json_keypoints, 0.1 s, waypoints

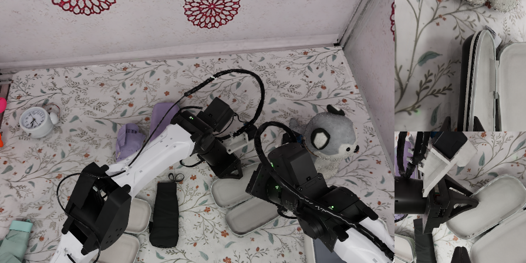R 259 -181 159, 54 27 -80, -27 -84 -47, 0. L 321 -157 40, -23 -55 -80, -83 -31 45, 21. Camera 21 -40 833, 48 -3 -88, -8 -100 -1
{"right": {"points": [193.7, -213.6, 254.6, 261.5, -172.5, 163.9, 256.1, -189.3, 154.5]}, "left": {"points": [348.3, -90.8, 135.8, 303.7, -163.3, 48.8, 337.6, -150.6, 30.3]}}

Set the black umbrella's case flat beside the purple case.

{"right": {"points": [193.3, -214.2, 253.9, 261.4, -172.5, 163.8, 256.1, -189.2, 154.2]}, "left": {"points": [348.7, -90.7, 137.2, 313.8, -160.5, 45.5, 330.5, -154.1, 36.5]}}
